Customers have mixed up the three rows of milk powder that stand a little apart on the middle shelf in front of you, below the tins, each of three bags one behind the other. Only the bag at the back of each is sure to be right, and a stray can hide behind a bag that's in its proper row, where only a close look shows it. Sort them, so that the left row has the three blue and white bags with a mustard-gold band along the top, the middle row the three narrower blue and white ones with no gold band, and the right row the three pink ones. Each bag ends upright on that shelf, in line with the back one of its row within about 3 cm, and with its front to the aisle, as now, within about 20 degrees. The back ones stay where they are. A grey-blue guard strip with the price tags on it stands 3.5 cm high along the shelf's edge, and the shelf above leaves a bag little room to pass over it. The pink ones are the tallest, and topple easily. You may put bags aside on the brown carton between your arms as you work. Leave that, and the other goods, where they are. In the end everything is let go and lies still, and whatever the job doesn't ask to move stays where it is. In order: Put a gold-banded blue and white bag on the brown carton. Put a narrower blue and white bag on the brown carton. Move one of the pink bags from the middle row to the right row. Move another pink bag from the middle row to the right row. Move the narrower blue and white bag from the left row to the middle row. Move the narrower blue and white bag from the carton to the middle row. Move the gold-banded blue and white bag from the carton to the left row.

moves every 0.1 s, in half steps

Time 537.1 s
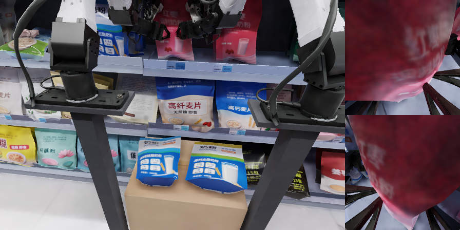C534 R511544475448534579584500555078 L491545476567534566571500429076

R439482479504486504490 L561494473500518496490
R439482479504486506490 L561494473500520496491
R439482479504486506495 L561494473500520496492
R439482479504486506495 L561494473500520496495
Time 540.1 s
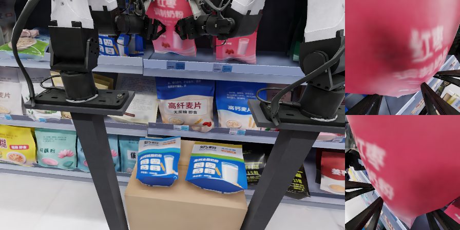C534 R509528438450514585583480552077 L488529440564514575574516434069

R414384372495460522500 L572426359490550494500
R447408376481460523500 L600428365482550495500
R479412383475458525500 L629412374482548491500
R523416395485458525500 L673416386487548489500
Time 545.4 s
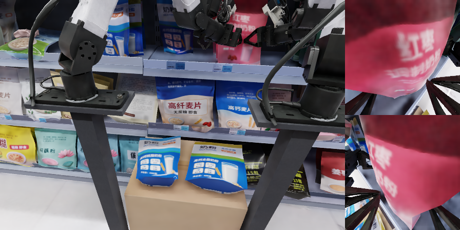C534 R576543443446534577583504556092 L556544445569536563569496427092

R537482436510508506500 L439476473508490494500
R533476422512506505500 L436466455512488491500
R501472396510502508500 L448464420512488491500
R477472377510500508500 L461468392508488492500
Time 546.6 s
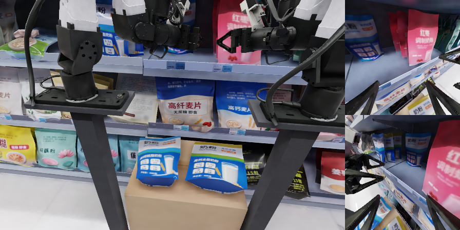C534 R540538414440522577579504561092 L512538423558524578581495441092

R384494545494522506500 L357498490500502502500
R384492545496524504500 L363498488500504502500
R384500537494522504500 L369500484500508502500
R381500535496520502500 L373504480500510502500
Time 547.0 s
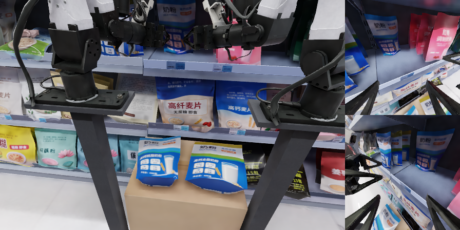C534 R514538420440524576579505561092 L484538427551524582585495448092

R379494535498518502500 L379498483502514502500
R375492533500514502500 L385490487504516502500
R373490532500512504500 L391486487506518500500
R371492530500510504500 L392480493510520500500
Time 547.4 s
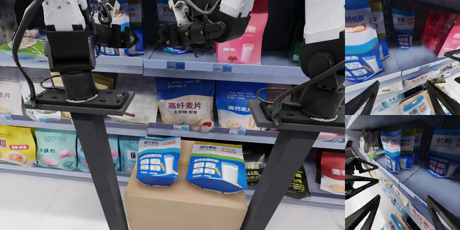C534 R489538425440524576579505561092 L458541428547529583588490454092

R369490528500510504500 L390478495514518501500
R367490526500508504500 L390476497516518503500
R367488526500506504500 L388480499516516503500
R365490526500506504500 L384478503518514507500
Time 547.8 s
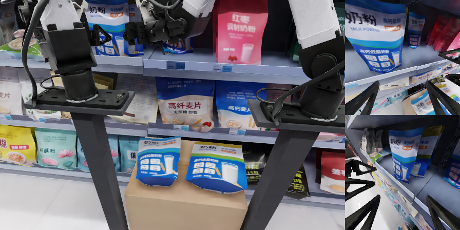C534 R464538430439525575578504562092 L434540429548528583588484455092

R375490528500508504500 L392478513521516511500
R385490527500510504500 L401478524523518515500
R433492531500518504500 L442480539523524517500
R473492533500524504500 L478482547523526517500
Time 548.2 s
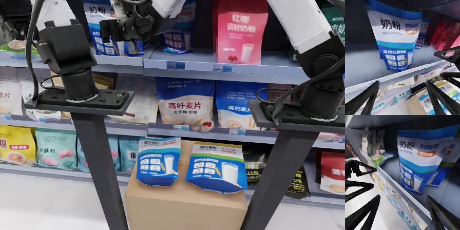C534 R446537435440525576579504561092 L417539434553526581585486449092

R501496524500522504500 L503486532519522513500
R507496512500516504500 L515490515512514507500
R506500502500512502500 L520494503508510504500
R504500500500508502500 L520494501504508500500
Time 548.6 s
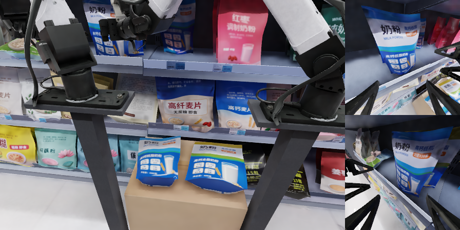C534 R446537437445524580583504556092 L416538437556524580583493444092

R502500498498506502500 L518496501502506500500
R502500496498506502500 L518496501502506498500
R500500496 L514496499
R498498496 L510498498
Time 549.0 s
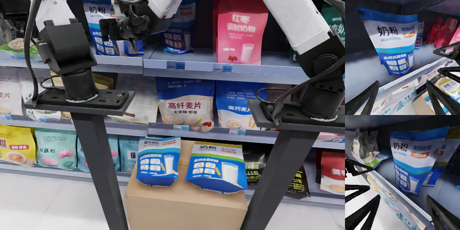C534 R447537437447524581584504554092 L417538437557523578581494442092

L506498498
hold
hold
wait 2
R503506520500500500495 L497508518498500504495
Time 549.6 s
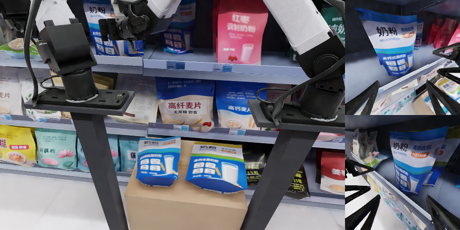C534 R447537437447524581584505553091 L418538437558523578581494442091

R508510542502498500495 L494518540498500506495
R513522565502500498490 L493528568496500506490
R518530583502502496492 L494538584492500500492
R518532593502504496495 L494540592488500497500
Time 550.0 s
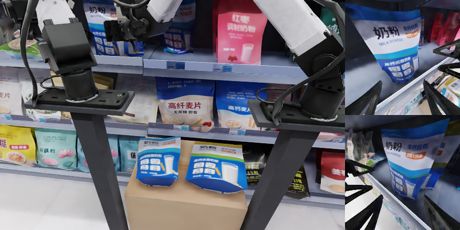C534 R447540447449523583586505551080 L419541448560523576578501438080

R514530589 L492540596488500495500
R505526578502498496500 L494534588490500494500
R497522570 L500530580492500494500
R486512553502492496500 L509520558494502494500
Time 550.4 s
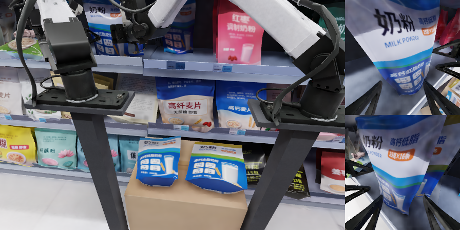C534 R448544460452524584587505548079 L420545461564523573575498434080

R476506537502488498500 L516512539494502494500
R473500525502488498500 L517506527494502496500
R475500521502488498500 L515504523496502498500
R487504515502490498500 L505506518
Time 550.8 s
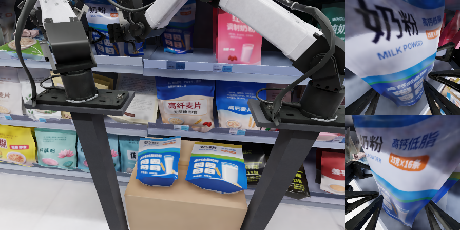C534 R443544464449524583586505551079 L424545465567523571573496432080

R496506510502492498500 L499508512
R502508508502494496500 L496510508
R504506506502494496500 L494510508
R504504506502494496500 L494510508
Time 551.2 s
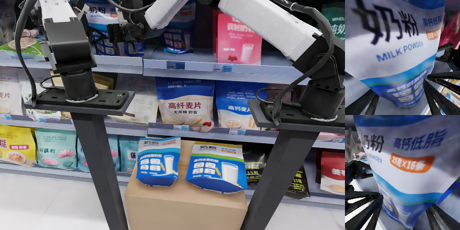C534 R443544464448524582585504553079 L425545465567523570573496432080

R504504506 L494510508
R504504504 L494508506
R502504502 L494504504
L496502504
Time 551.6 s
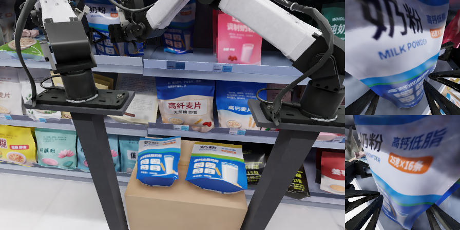C534 R443545465446524581584503555079 L424546466567523571573495432080

L496502502
hold
hold
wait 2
R483494487500498502495 L516500499500504498495
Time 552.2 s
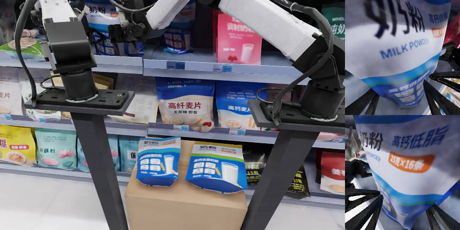C534 R443545465446524581584503555078 L424546466567524571574495433079

R467488473500494504495 L532502497500508496495
R454484466500492506490 L544504494500512494490
R442480456500488506490 L554506490498514492490
R442480455500486506490 L552506490498514492490
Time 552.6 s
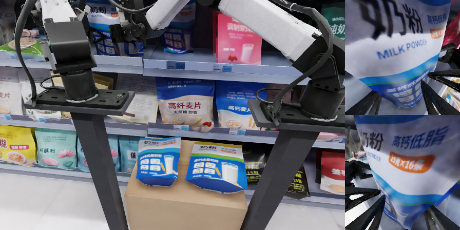C534 R444545466448524582585503553069 L425546467567523571573495432069

R444480452500486506490 L552508488498514492490
R442480453500486506490 L552508488498514492490
R442482453500484506490 L551508486498514492490
R442482451500484506490 L551508486498514492490
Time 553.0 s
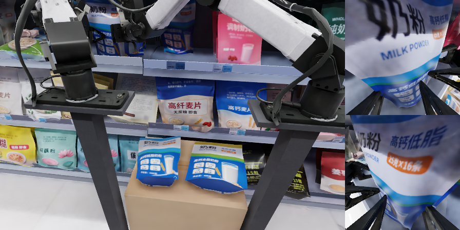C534 R444545466448524582585503552064 L425546467567523571574495433063

R442482451500484506490 L553510486498516492490
R442482451500484506495 L553510484496516492490
R442484451500484504495 L553510484496516492495
R440484451500484504495 L553510486498516494495
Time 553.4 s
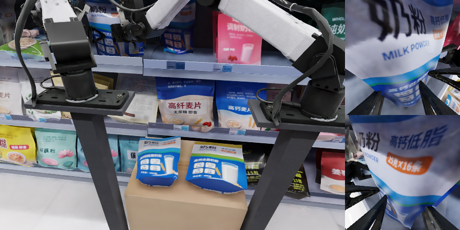C534 R444544466448524582585503553063 L425545467567523571574495433062

R440482451500484506505 L553510486498514494495
R442482451500484506500 L553510486498514494505
R427410441509482514500 L565470487502522494500
R413336434517480523500 L578428491508528494500
R415316434515484525500 L572400489514530495500
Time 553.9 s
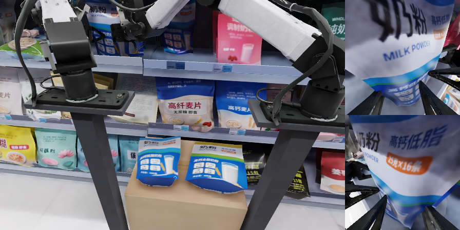C534 R444544466448525582585503553063 L424546467567525570574492433062

R419294431517488527500 L567376487520532495500
R421298431517488529500 L569376487526534493500
R421312431517486529500 L571390487528534493500
R421334431515484527500 L571416483522532491500
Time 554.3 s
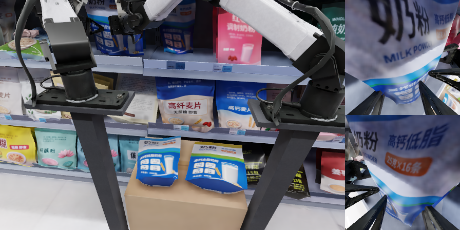C534 R443538466451523584587503550063 L424538468568525569572495431062

R421348429513480525500 L571432481518530489500
R421350429515480525500 L571434481518528489500
R421350429515480525500 L573434481518528489500
R421350431515480525500 L573436479515528487500
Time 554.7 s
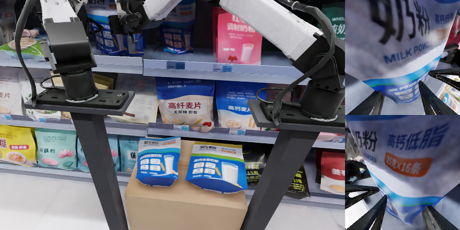C534 R443537466452523584587503549063 L424538468568525569572496431062

R421352431515478525500 L573436479515528487500
R421352429515478525500 L573436479515528487500
R421352429515478525500 L573438479513528487500
R421352429515478525500 L573438479513528487500
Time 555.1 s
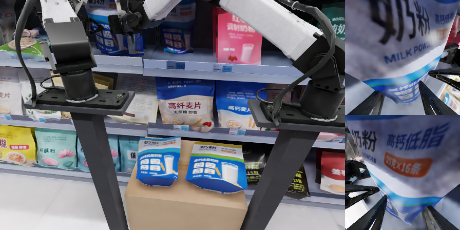C534 R443537466452523585587503549063 L424538468568525569572497431062

R421354429515478525500 L573438479513528487500
R418352412513474523500 L574438457509526484500
R415350394511470524500 L575436435507524480500
R410348364511462524500 L572436413509522480500
R407346346513458525500 L576440399511522477500
R405350336513454527500 L577446393513522477500
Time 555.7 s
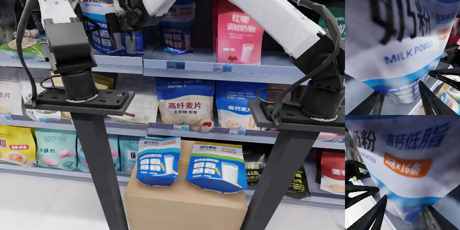C534 R442535458449524582585502553063 L423536459565524572575496434062

R400350328513450527500 L579452388511522475500
R402350320515444527500 L577452381513518475500
R404348314519440529500 L575450375517514477500
R428346309521438529500 L590448366515512479500
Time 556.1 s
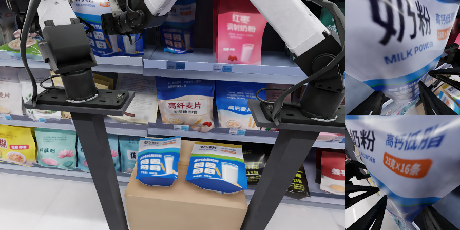C534 R441534445441522577580501560063 L422535444557523579581498442062

R453346306521440527500 L608450363515512479500
R509352335517456525500 L653454379513524481500
R550352368517470525500 L686454396511534481500
R575366393517478523500 L707464417507542482500
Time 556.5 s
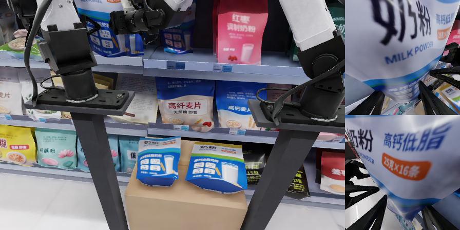C534 R455529432437519576577501564063 L435529430554519582583505444061

R586386410515482523500 L713484427499544482500
R586402416515482521500 L713498427493544480500
R584410418515482519500 L707502425491544480500
R583412422515480519500 L703498423493542480500
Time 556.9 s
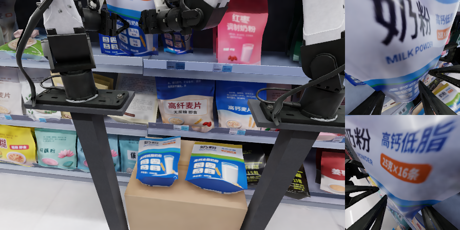C534 R481527427444518581582500557063 L461527427561516578578508438061

R583418426515480519500 L701496421493544482500
R571424437515478519500 L689496438493542484500
R562432449517478519500 L680494454495540484500
R511440481517474517500 L635504476495536486500
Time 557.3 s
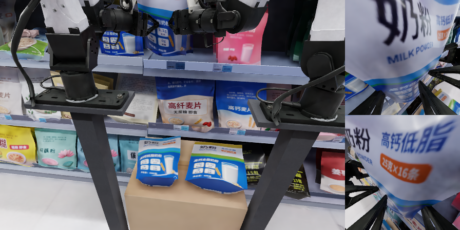C534 R505527424451516585586498550063 L485527426566513574574508433061

R464448508515470517500 L596510494493532488500
R436440503517468519500 L567500487496532490500
R426432491517466519500 L555492474496530490500
R423420479519466519500 L554480462502532490500
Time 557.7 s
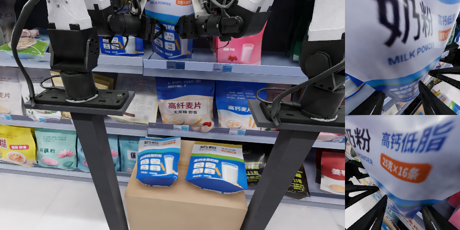C534 R508530428451517585587498550063 L488531429567515573573505432061

R423416477519468519500 L554478462502532490500
R423418477517468519500 L554478462502532490500
R423418477517468521500 L554478460502532490500
R425418477517468521500 L554480460502532490500
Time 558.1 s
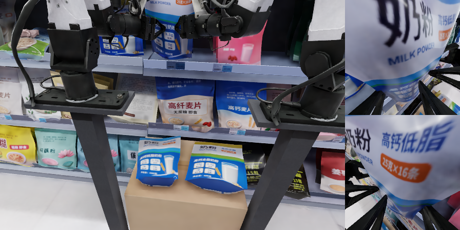C534 R508530428451517586586497550062 L488530429566514573574505432061

R425420477517468521500 L554480460502532490500
R425420475517468521500 L554480460502532492500
R423420475517468521500 L554480460502532492500
R423420475515468521500 L554480460502532492500
R424432491515468521500 L559490475500534492500
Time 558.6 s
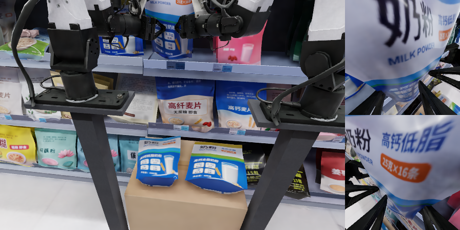C534 R508530428451517586586497550062 L488531430566514573574505433061

R422444507517466521500 L564502491498538490500
R421454521507466522500 L568512507488540493500
R417456528499464520500 L569512511480542493500
R411442532499462522500 L571496513480542491500
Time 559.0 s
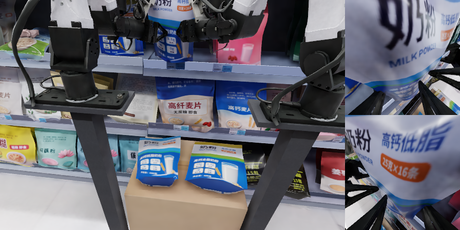C534 R510535436453522585587499549062 L490536438567522571573498431061

R407430534501460524500 L575484517486542491500
R405424536507458522500 L581476518493542488500
R404418538513458521500 L585472520499542488500
R402420538515458519500 L585472522501540488500
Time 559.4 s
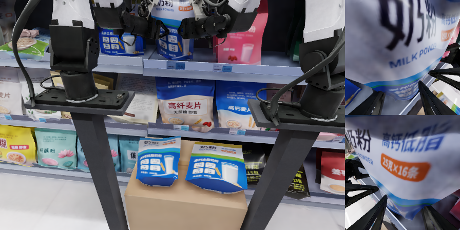C534 R511537449453525585588502548062 L491537451567526569572495431061

R400420538515458519500 L587474522499540488500
R404430544509458520500 L587482528497540488500
R406440550505460520500 L585490532494538490500
R408448552503462520500 L586498536492536490500
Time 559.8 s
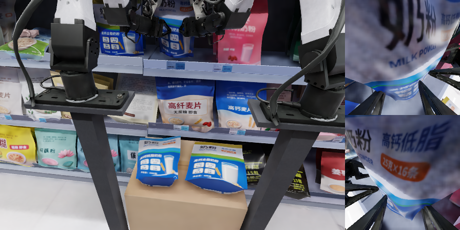C534 R513539463452528583587504548062 L493540465567528568573493432061

R408450554503464520500 L586498538492536490500
R410456548501466518500 L583504532490534490500
R408460542501466518500 L581508526490534490500
R405462514507466518500 L578510499496532490500
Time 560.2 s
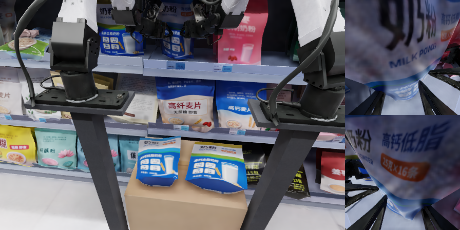C534 R515545476452533581587508548062 L495546478567534566573489432061

R404466492511468518500 L575512479499532488500
R401454476511468518500 L572502463501532488500
R403450474511468518500 L574496459500532490500
R401448470509468516500 L574496455498532492500
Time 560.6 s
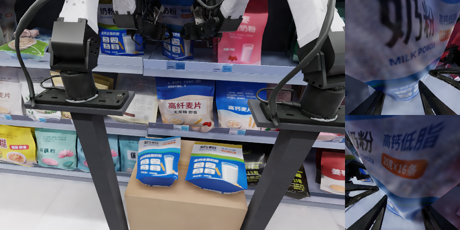C534 R515546478451531581587509549062 L495547479568532566572488432061

R401448470509468516500 L574494455498532492500
R403448470507468516500 L574494455498532492500
R403448470507468516500 L574494455500532492500
R401448470507468516500 L574494455500532492500
R401448470507468516500 L574496455498532492500
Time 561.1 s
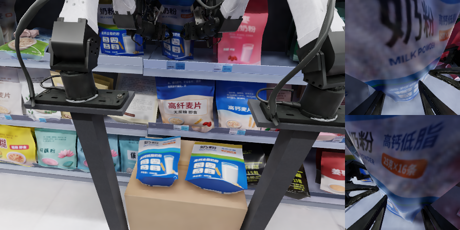C534 R515546478451531581587509549062 L495547480568531566572488432060

R403448470507468514500 L574494455498532492500
R403448468507468514500 L574494455498532492500
R429450469505476512521 L550494456498526496523
R457454468502482510521 L526494457498520498523
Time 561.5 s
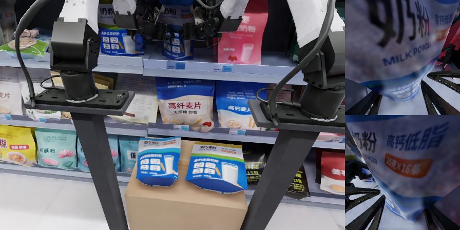C534 R514546477449531580586509550077 L496547479569532565571487431077

R495464478500502506512 L485492471500508502512
R540476490498522502500 L439490487502494504500
R543476486498534500500 L437484481502494504500
R541470486498542500500 L439470479506494504500
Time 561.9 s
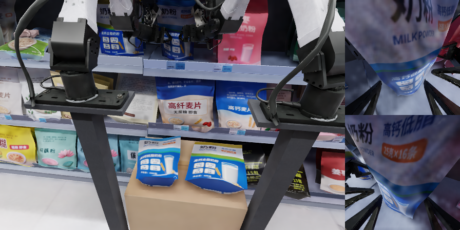C534 R517549475456535583589510544083 L491550477568534565572486432083

R533458483502546500500 L453460470508500504500
R525448479506548500500 L462458466510502502500
R513448441506536502500 L467460431508502502500
R508448408508526504500 L471462397508500502500
